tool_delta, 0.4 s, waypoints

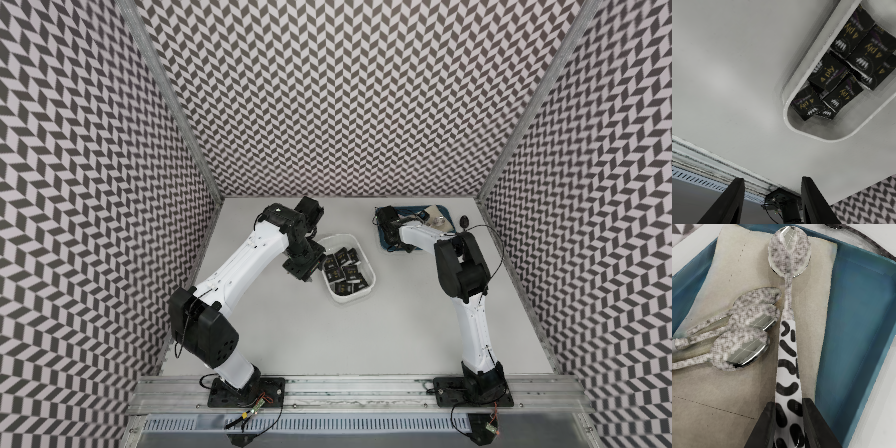R 290 842 612, 58 68 46, 60 4 -80, 18. L -63 678 371, 24 97 1, 63 -16 76, 39. Camera 881, 0 78 63, 100 0 0

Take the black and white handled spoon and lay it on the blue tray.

R502513507494502496482 L500500500500500500501
